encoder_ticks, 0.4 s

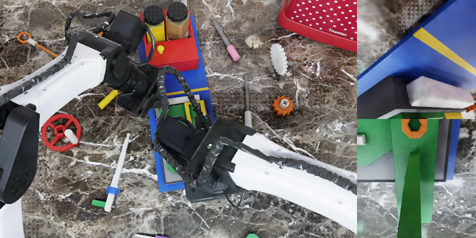R joints 59 95 70 -65 2 49, 157 -59 86, 1 -2 -100, 16 -99 2, 7. L joints -26 119 85 -45 31 -84, 342 35 47, -9 -54 -83, 83 -51 24, 0. Camera 1 -2 853, 36 1 -93, 0 -100 -1
2715,3133,2846,1309,2073,2611,7,1750,3403,3015,1540,2403,1093,0

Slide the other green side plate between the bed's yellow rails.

2699,3151,2862,1305,2072,2595,0,1750,3410,3009,1510,2392,1094,0
